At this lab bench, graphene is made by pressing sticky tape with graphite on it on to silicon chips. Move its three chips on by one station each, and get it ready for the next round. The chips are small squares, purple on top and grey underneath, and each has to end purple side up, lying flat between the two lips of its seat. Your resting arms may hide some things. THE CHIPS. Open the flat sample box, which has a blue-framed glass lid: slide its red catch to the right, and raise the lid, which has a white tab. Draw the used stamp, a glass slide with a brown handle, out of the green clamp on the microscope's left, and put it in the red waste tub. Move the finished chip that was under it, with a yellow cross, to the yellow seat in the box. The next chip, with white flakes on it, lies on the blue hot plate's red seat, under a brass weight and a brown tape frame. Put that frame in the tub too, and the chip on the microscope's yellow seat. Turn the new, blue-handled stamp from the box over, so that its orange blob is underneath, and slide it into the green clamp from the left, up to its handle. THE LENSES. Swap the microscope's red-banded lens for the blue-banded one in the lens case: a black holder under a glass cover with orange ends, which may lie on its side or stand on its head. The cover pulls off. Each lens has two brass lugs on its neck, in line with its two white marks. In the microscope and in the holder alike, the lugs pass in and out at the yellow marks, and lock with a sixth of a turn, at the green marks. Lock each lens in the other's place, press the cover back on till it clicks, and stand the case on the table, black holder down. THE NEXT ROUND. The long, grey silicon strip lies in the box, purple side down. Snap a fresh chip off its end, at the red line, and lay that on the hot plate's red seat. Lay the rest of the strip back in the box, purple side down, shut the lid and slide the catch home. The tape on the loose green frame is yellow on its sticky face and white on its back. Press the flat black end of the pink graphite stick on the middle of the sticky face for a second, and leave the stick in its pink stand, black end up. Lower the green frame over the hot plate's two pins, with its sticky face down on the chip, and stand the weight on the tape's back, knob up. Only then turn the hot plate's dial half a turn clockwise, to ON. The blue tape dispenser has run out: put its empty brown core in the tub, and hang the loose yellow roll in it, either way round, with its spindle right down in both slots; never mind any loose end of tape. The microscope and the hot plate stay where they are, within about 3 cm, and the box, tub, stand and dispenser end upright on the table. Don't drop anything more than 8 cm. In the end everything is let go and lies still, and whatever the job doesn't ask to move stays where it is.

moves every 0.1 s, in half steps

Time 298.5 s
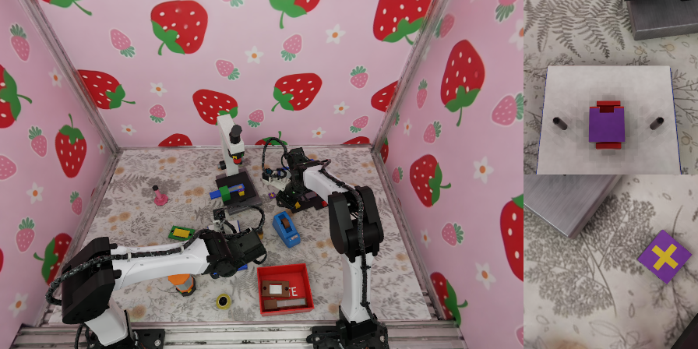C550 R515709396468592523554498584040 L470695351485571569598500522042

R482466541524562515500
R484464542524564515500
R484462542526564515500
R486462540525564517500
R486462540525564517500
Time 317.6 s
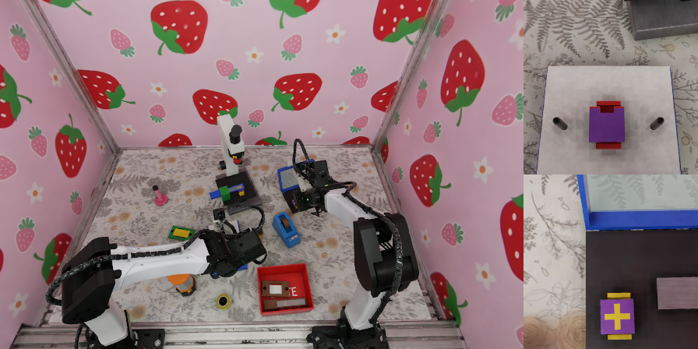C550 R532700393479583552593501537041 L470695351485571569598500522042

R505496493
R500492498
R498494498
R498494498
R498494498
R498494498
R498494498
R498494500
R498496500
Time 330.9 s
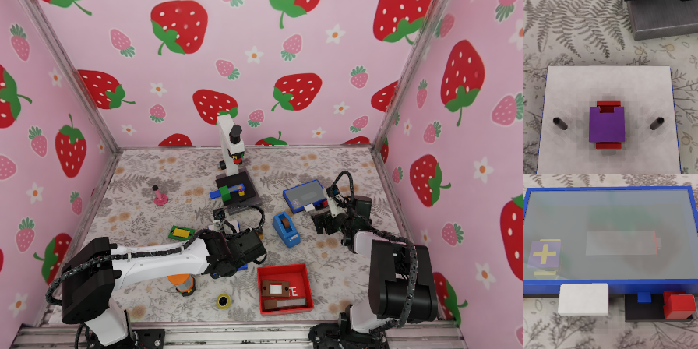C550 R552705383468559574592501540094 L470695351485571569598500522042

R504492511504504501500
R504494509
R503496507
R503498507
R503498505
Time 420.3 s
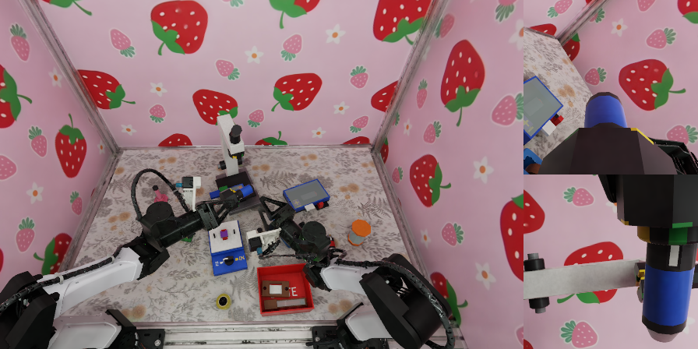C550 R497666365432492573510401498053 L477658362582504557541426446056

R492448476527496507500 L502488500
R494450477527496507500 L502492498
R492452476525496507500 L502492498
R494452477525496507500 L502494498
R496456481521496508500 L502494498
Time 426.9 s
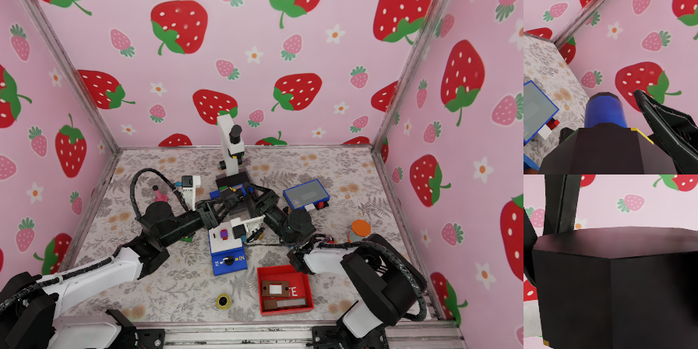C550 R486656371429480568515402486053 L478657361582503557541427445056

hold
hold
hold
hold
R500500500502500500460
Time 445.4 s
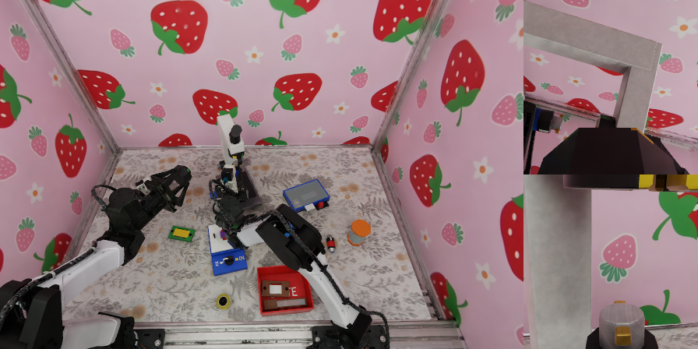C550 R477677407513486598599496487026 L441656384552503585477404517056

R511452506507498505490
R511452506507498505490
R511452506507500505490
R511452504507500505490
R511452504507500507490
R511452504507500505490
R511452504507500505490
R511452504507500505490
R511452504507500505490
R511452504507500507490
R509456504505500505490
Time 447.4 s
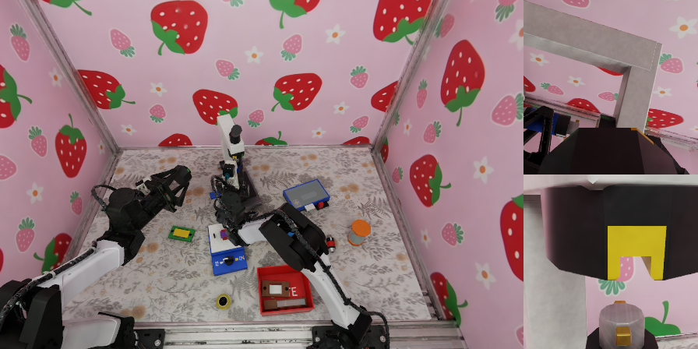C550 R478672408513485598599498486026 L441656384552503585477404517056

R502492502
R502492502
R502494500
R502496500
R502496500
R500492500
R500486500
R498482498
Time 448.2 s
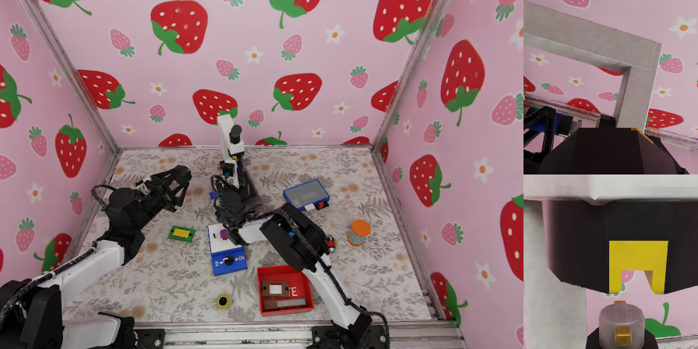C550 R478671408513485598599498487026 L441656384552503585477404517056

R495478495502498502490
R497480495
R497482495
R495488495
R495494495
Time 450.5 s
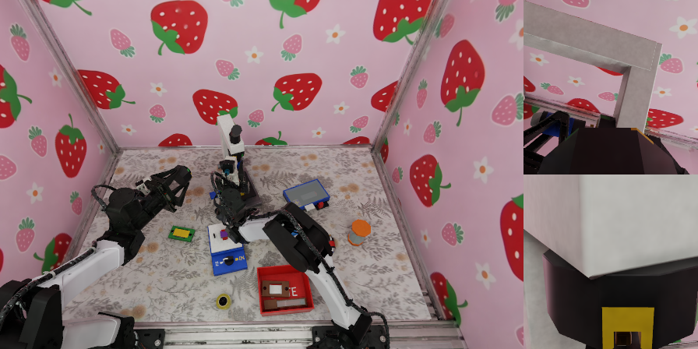C550 R478667408513484598599499487026 L441656384552503585477404517056

R500486500
R500484500
R500482500
R500480500
R500474498504500503490
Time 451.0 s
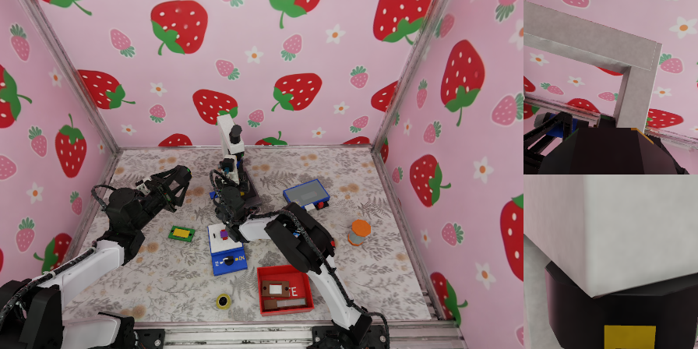C550 R478666408513485598599497487026 L441656384552503585477404517056

R500470498505498505490
R500466498507498507490
R500462498509498508490
R498468498507498507490
R498474498507500507490
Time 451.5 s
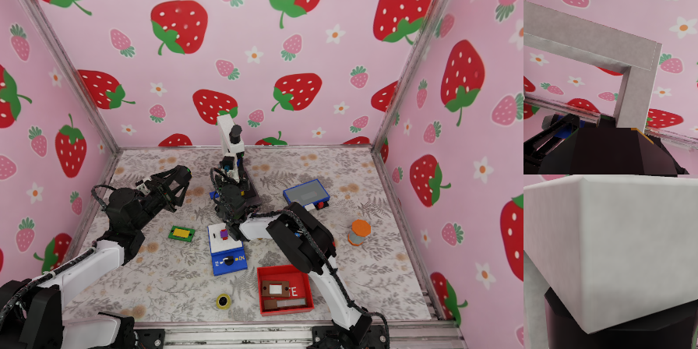C550 R479664408512485598599498487026 L441656384552503585477404517056

R498478498507500505490
R500480498505500505490
R500480498505500505490
R500480498505500505490
R500480498505500505490
R500480498505500505490
R500482498505500505490
R500482498505500505490
R500482498505500505490
R500482498505500505490
R500482498505500505490
R500482498505500505490
R502482500505494505490
R504484503507488505490
R504484503505482505490
R496486497506474503490
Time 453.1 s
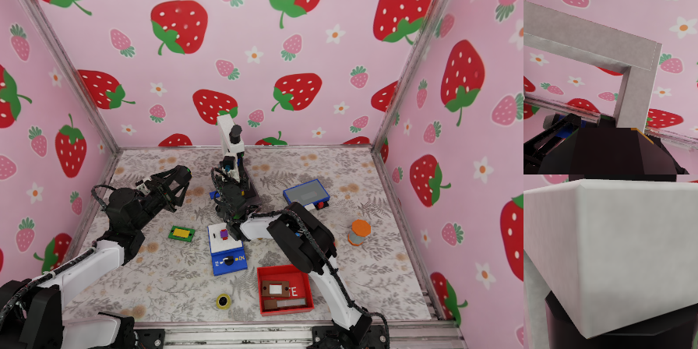C550 R478664408510484598600499490026 L441656384552503585477404517056

R496486497506470503490
R496486497506470503490
R498486498506476503490
R498486498506484503490
R499486496504488503490
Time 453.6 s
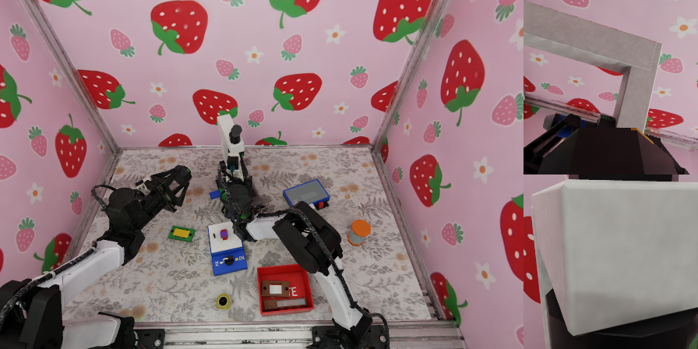C550 R478664408499484599600499500026 L441656384552503585477404517056

R499486496504490503490
R499486496504490503490
R501486496504492503490
R501486496504492503490
R501486496504492503490
R501486496504492503490
R501486496504492501490
R499488496504480501490
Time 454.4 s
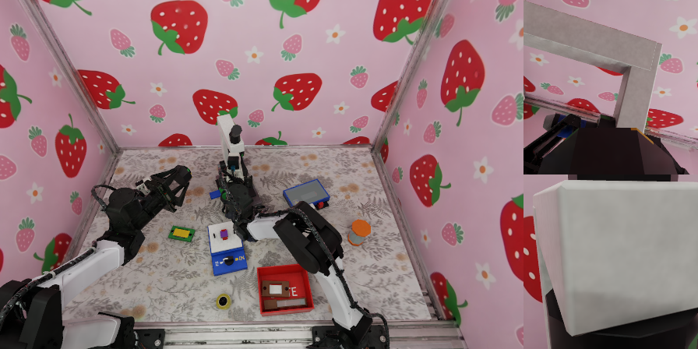C550 R478664408498484599600500502026 L441656384552503585477404517056

R498490498504468501490
R496492497504458501490
R496494497502456500490
R496496497502454500490
R496498497502454500490
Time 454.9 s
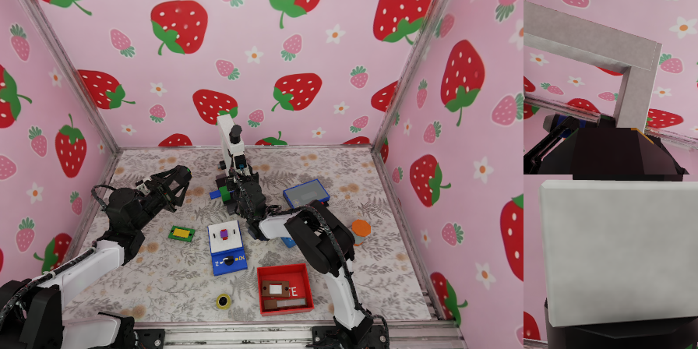C550 R478664408474485595596498526026 L441656384552503585477404517056

R496500497502454502490
R496500497502456502490
R496500497502456502490
R496500497500454502490
R496500497500454502490
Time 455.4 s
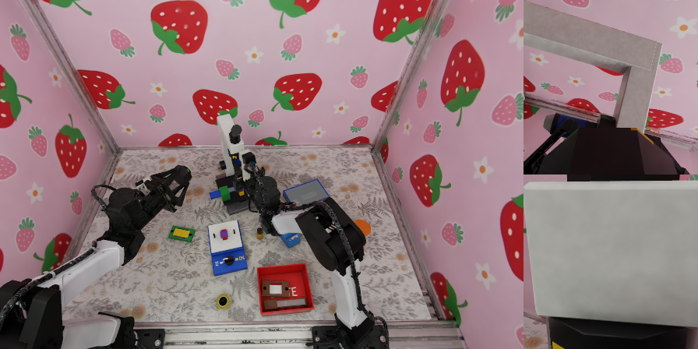C550 R477664408448485584585499552026 L441656384552503585477404517056

R497500495500454502490
R499500496500456502490
R499500496500458502490
R497500495500458502490
R498500498502458502490
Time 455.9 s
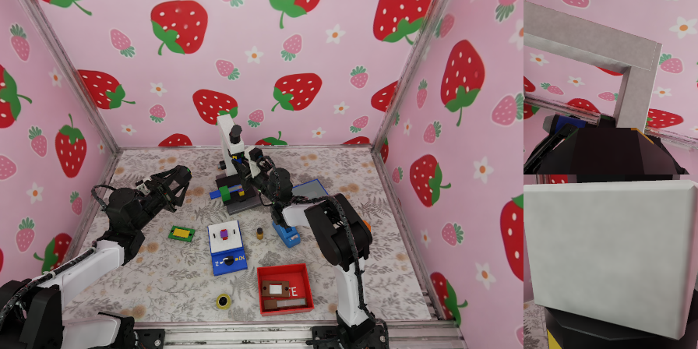C550 R477664407427487567567500574026 L441656384552503585477404517056

R498500500504470503490
R500500500505482505490
R500498502505492505490
R500498502505494505490
R502498502507496505490
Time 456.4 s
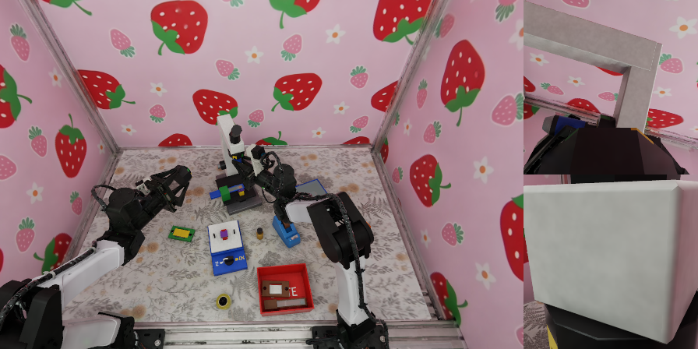C550 R477664407421488561561501579026 L441656384552503585477404517056

R502498502507496505490
R502498502507496505490
R500498502507496505490
R502498502507496505525
R502498502507496505525
R502500502506496503521
R504532509494502499500
R504532511494504499500
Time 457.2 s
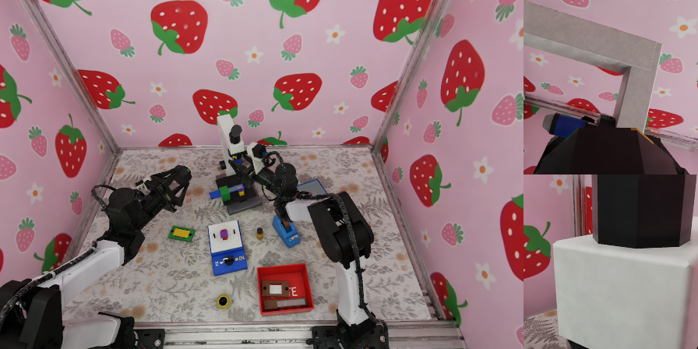C550 R476660406420482557558498582049 L441656384552503585477404517056

R504532511494504499500
R504538511494504499500
R504542511494504499500
R516544503494504499500
R528548493494504499500
R547552478494504497500
R559558471493506497500
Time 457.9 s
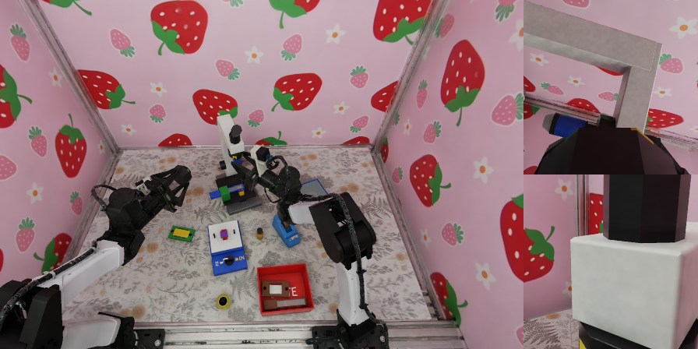C550 R480659403419479555557496582049 L441656384552503585477404517056

R572566465483508493500
R576576466476512489500
R555580478472510488500
R552590483460516484500
R554606484447520480500
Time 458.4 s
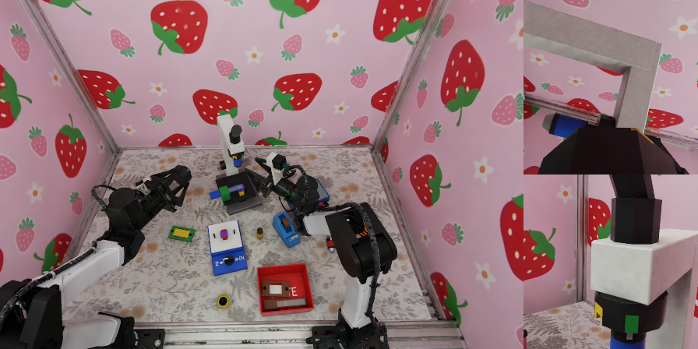C550 R491657394420481557559496581049 L441656384552503585477404517056

R569626479434526473500
R579634481429532468500
R560636497436528471500
R539640508445522477500
R544654502440524474500
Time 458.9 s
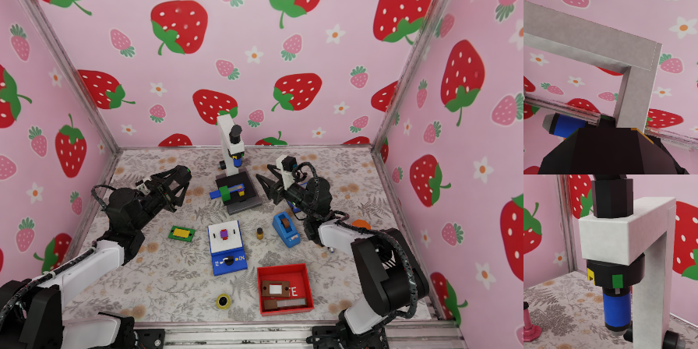C550 R499658388425496566565505575049 L441656384552503585477404517056

R542648502444522475500
R560640487440526472500
R571634479437528470500
R561634481442526473500
R566644476437528470500
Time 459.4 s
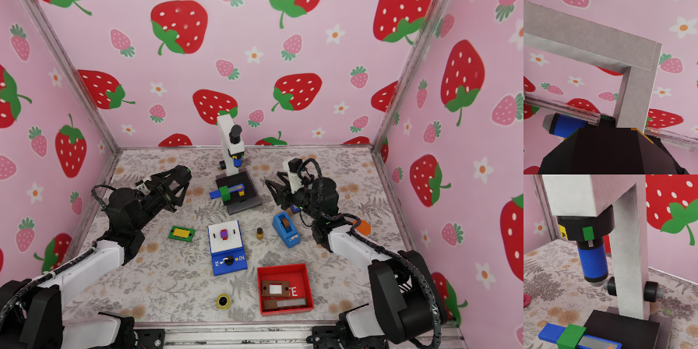C550 R506662385431511572573511568049 L441656384552503585477404517056

R550648483442522473500
R543642488448518476500
R553640478444520473500
R570642465437526470500
R563628467442524473500
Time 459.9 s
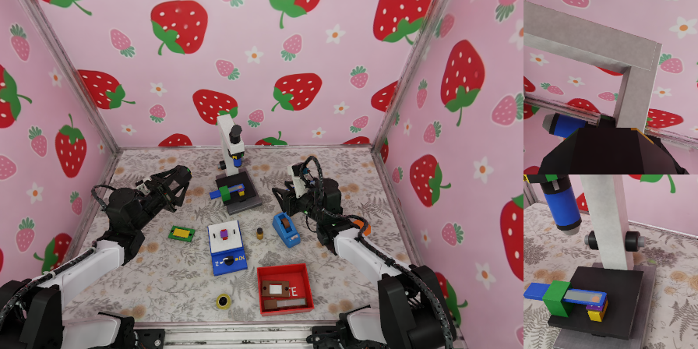C550 R513668382438528573579516560049 L441656384552503585477404517056

R571628461439524470500
R575638457433526467500
R566626464441524470500
R569616458441524470500
R575616451437526470500
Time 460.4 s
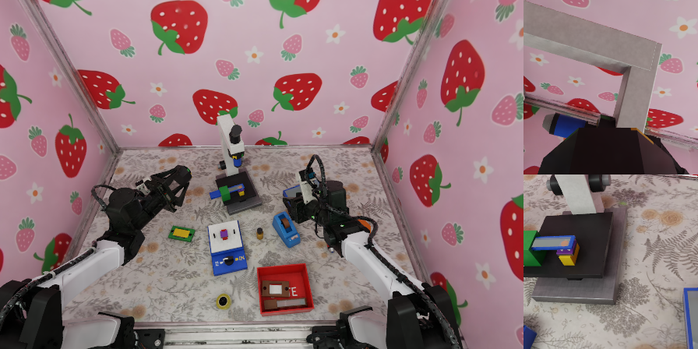C550 R520675377448547572585519549049 L441656384552503585477404517056

R589618442431528466500
R592620434428530464500
R594622426426528463500
R572610434437522470500
R574608431437522470500
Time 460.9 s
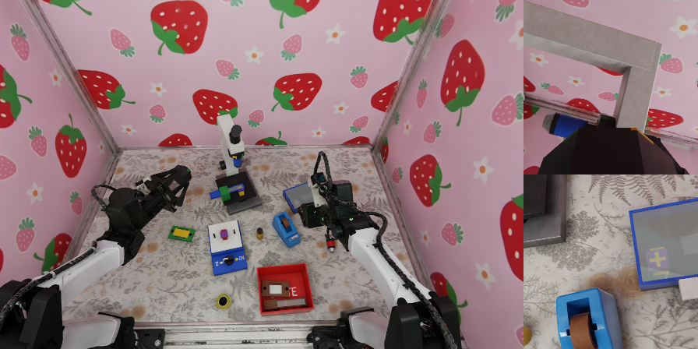C550 R533683371466570563593519530049 L441656384552503585477404517056

R577608425433522469500
R590606422429526466500
R572598430439520470500
R567598425436518471500
R563594425438516474500
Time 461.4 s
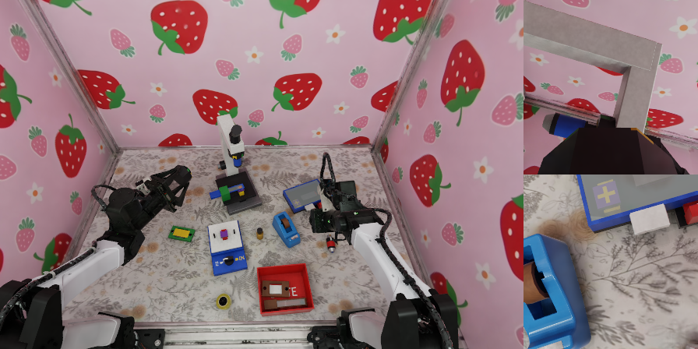C550 R543689365479584551598514516049 L441656384552503585477404517056

R567588427438518474500
R554580433447512478500
R547576434449510478500
R545570435451510478500
R545570437451510480500
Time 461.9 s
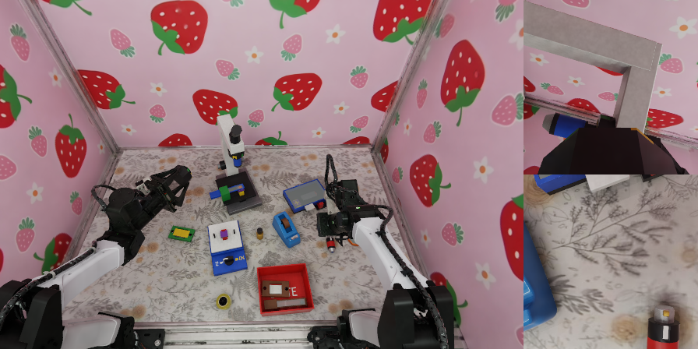C550 R549693362488591541599510508049 L441656384552503585477404517056

R542566439453510481500
R540564438455508481500
R538562440456508483500
R538560440456508483500
R538560440456508483500
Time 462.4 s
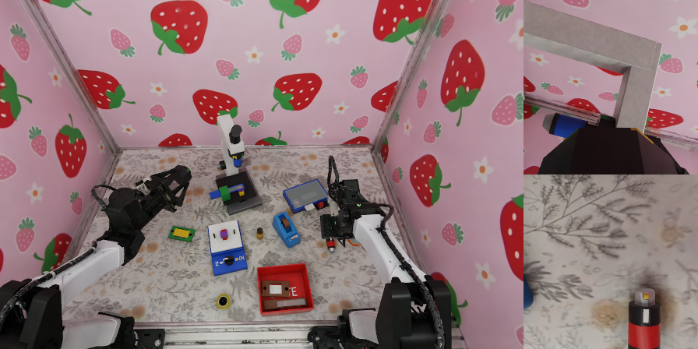C550 R552696360492593535600507504049 L441656384552503585477404517056

R531556443458506484500
R527554446462504487500
R524552448464504487500
R522550449463504489500
R522550449463504489500
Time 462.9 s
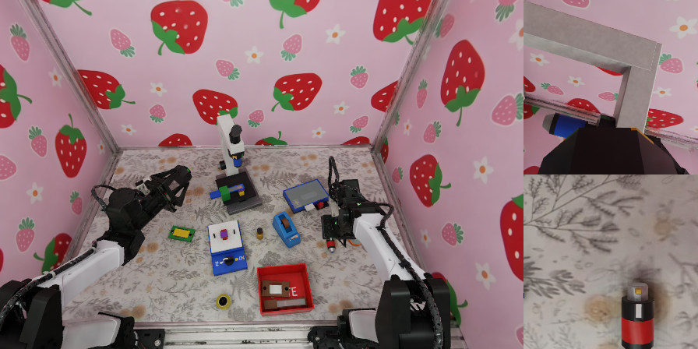C550 R553696359494594533600505503049 L441656384552503585477404517056

R522550449465504489500
R522550447465504489500
R522552447465504489500
R522552447465504489500
R522550449465504489500
R522550449465502489500
R520552447465502489500
R520550449465502489500
R520550449465502489500
R520552447465502489500
R520550449465502489500
R520550449465502489500
R520550449465502489500
R520550449465502489500
R520550447465502489500
R518546450467502490500
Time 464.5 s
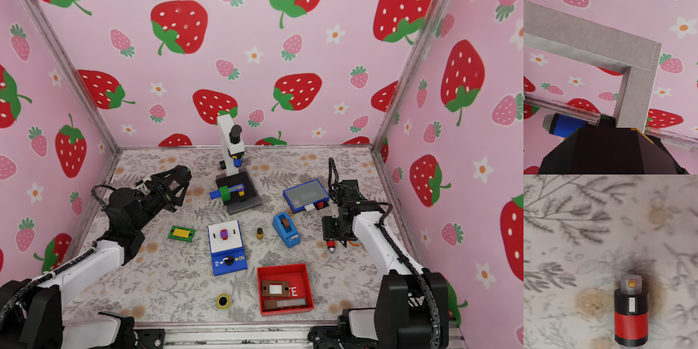C550 R554698358496596528600504502050 L441656384552503585477404517056

R514534458475502493500
R509528463479502494500
R509526465481500494500
R509526465481500494500
R506526467480500496500
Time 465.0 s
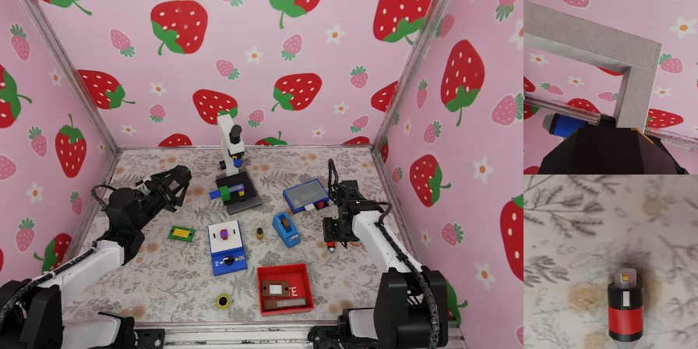C550 R555699357497596526600502502050 L441656384552503585477404517056

R506526467480500496500
R506526467480500496500
R506526467480500496500
R507550473482500497500
R508572477483498495500
R508570479485498495500
R506562489491498496500
R506548499
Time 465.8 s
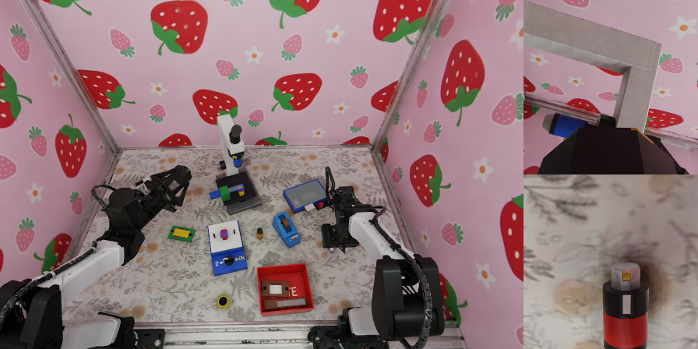C550 R555707355498598520600502502050 L441656384552503585477404517056

R506550501
R505540495494500499500
R505536493494500499500
R504532491494500499500
R503536486492500498500
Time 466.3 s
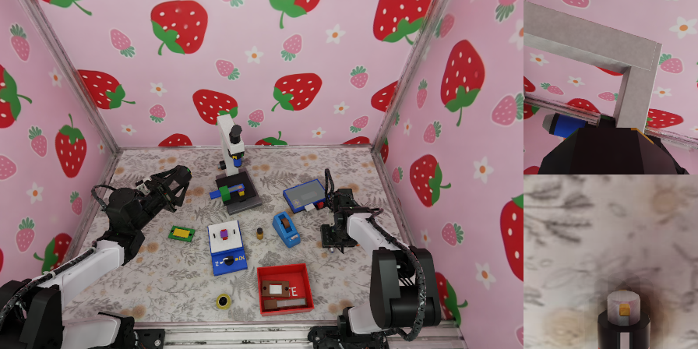C550 R556712357498597522600501502050 L441656384552503585477404517056

R503538484490500498500
R503538484492500498500
R503536486492500498500
R503534484492500498500
R503526484492500498500
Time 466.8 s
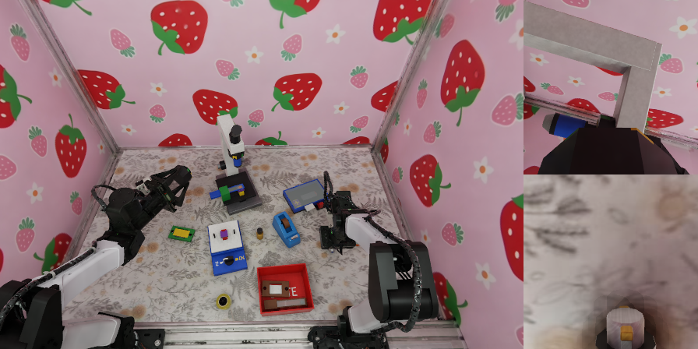C550 R556716358498598522600501502050 L441656384552503585477404517056

R502522480492500498500
R502520480490500498500
R502520478490500498500
R502520478490500498500
R502520478490500498500
R502520478490500498500
R502520478490500498500
R503520476490500498500
R503520476490500498500
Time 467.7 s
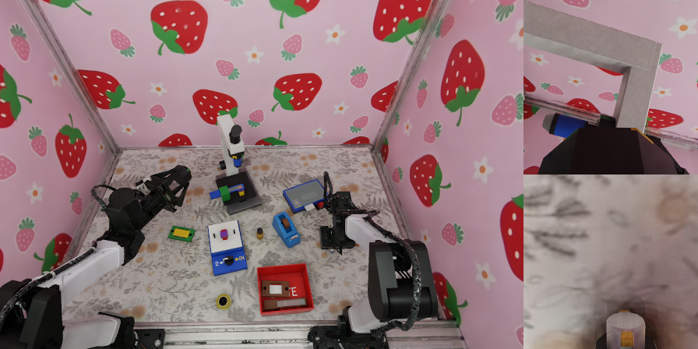C550 R556716358498598522600501502050 L441656384552503585477404517056

R502516480490500498500
R503514484492500498500
R503512484492500498500
R503512484492500498500
R503510484494500499500
R503510484494500499500
R503510484494500499500
R503510484494500499500
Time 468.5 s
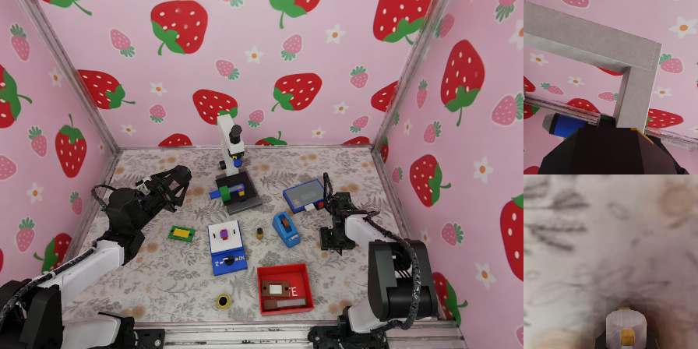C550 R556717358498598521600501503050 L441656384552503585477404517056

R503510486494500499500
R502510488494500499500
R502506492
R502506492
R502506492
R502506492
R502506492
R502506492
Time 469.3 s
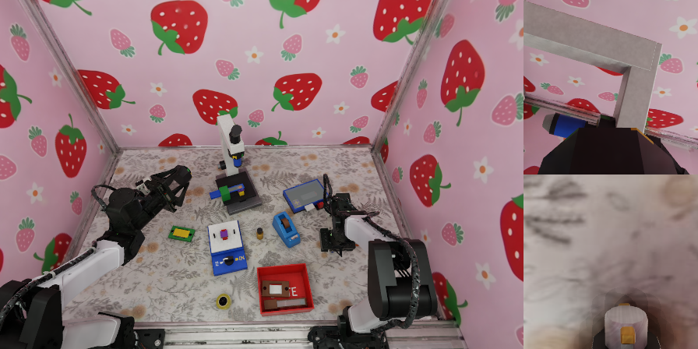C550 R556718357498598520600501503050 L441656384552503585477404517056

R502504492
R502502492
R501502494
hold
hold
hold
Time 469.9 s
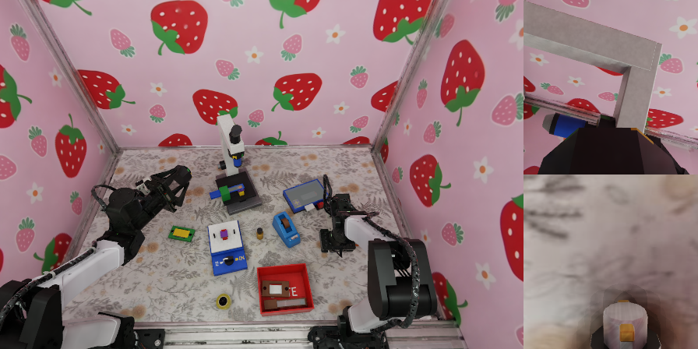C550 R556718356499598519600501503050 L441656384552503585477404517056

R500500498498500500460
R500500498498500500460
R500500498500500500471
R500500500500500500475
R500500500500500500475
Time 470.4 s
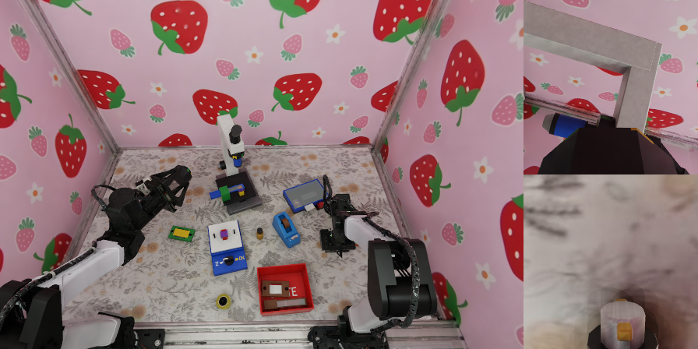C550 R556718356499598519600501503025 L441656384552503585477404517056

R500500500500500500475
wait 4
R500478500 L525500484500508500490
R500456498 L553500467500516500490
R500436502 L569500456500522500490
R496420511 L577502448500524500490
R494414519508500500490 L575506449498524500490
R493422515 L568510454498522500490
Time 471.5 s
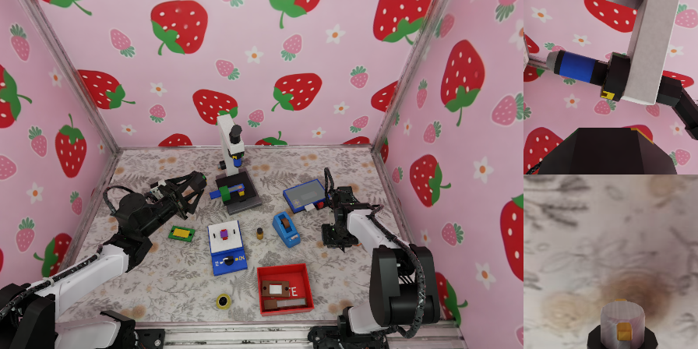C550 R556709356499599517600500502025 L455655375564501577479404519056

R487440516508492500490 L568510454498522500490
R483454523514486501490 L570508452498522500490
R478462528518482501490 L568504454498522498490
R474464540524474503490 L568502454500522498490
R470466551532470502490 L568500454500520498490
